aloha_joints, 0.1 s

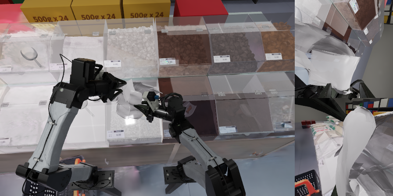R joints 19 59 31 24 -47 -2, 258 -10 406, 40 91 -4, 91 -41 -1, 11. L joints -19 77 96 -61 28 -68, 290 44 503, 46 -66 -59, 35 -47 81, 40. Camera -141 -38 1064, 55 -3 -84, -6 -100 -1
[-0.336, 1.335, 1.682, -1.072, 0.492, -1.185, 0.43, 0.335, 1.026, 0.535, 0.426, -0.818, -0.041, 0.12]

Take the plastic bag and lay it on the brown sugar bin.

[-0.270, 1.318, 1.751, -1.193, 0.541, -1.134, 0.43, 0.316, 1.026, 0.615, 0.297, -0.780, -0.025, 0.00]
